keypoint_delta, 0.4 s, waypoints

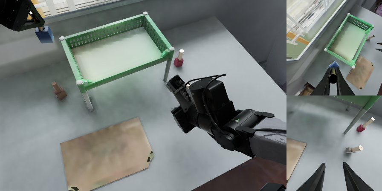R 126 545 282, -29 74 61, 79 -18 59, 45. L -238 323 387, 32 81 49, 84 -1 -54, 14. Camera 629, 3 86 51, 100 -3 0

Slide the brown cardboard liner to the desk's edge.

R445508480525515495495493505 L501501499487499511511498495
